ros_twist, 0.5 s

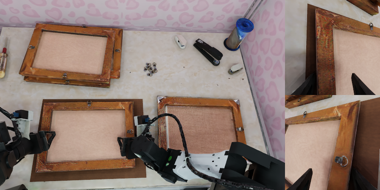R 212 -20 33, 58 48 -66, 21 -87 -44, 72. L 230 277 33, 56 -39 -73, -5 -90 44, 66. Camera -8 11 863, 43 -10 -90, -4 -100 9

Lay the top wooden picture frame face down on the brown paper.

right_twist: {linear: {x: 0.002, y: -0.005, z: -0.006}, angular: {x: 0.00, y: 0.00, z: -0.01}}
right_gripper: {position: 0.072}
left_twist: {linear: {x: 0.005, y: 0.007, z: -0.001}, angular: {x: 0.03, y: -0.01, z: 0.02}}
left_gripper: {position: 0.064}
